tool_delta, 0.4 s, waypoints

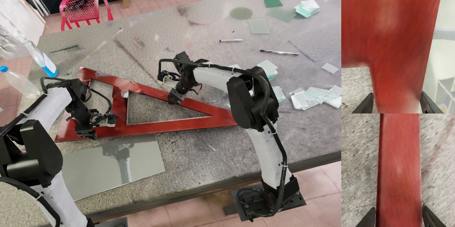R -47 663 501, -48 86 15, 41 7 91, 60. L -375 644 330, 1 99 -11, 8 -11 -99, 60. Camera 700, -8 85 53, 100 9 0

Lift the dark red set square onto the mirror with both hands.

R474491427499511490459 L560561471510499491459
